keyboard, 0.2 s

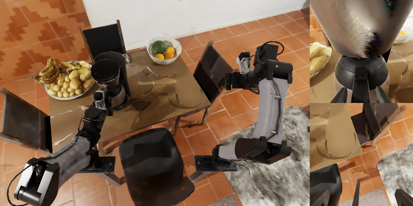R 366 576 464, -2 87 49, 100 1 2, 92. L -239 730 483, 10 15 98, 100 -1 -10, 42. Camera 885, 1 85 53, 100 -2 0

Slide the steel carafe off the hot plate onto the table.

L> r1 x1
